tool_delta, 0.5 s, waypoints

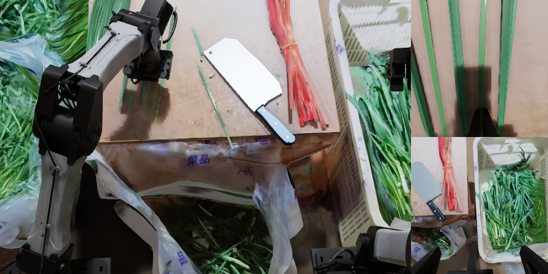R 359 722 430, 0 89 46, 100 -1 2, 95. L -124 1021 594, 2 99 15, 99 0 -13, 5. Camera 1419, 0 92 40, 100 0 0

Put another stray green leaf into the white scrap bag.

R500500500 L508501471501499500495
